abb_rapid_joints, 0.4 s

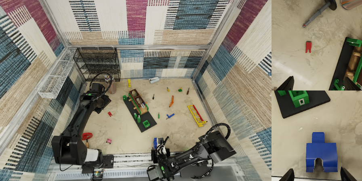R joints 107 91 43 -55 44 109, 57 -88 58, 70 4 -71, 5 -100 -1, 69. L joints -6 80 72 -58 0 -50, 324 274 187, 39 -4 -92, 64 -70 30, 75. Camera -111 61 889, 62 -2 -78, -3 -100 0
T_ROB_R: MoveAbsJ [107.2,91.3,43.4,-55.1,44.0,109.5], vmax, fine, tool0;
T_ROB_R: g_MoveTo 69.1;
T_ROB_L: MoveAbsJ [-5.8,79.9,71.8,-57.8,0.2,-50.3], vmax, fine, tool0;
T_ROB_L: g_MoveTo 75.2;

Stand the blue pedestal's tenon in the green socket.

T_ROB_R: MoveAbsJ [104.4,92.1,40.2,-48.8,44.9,104.8], vmax, fine, tool0;
T_ROB_R: g_MoveTo 69.7;
T_ROB_L: g_MoveTo 75.0;
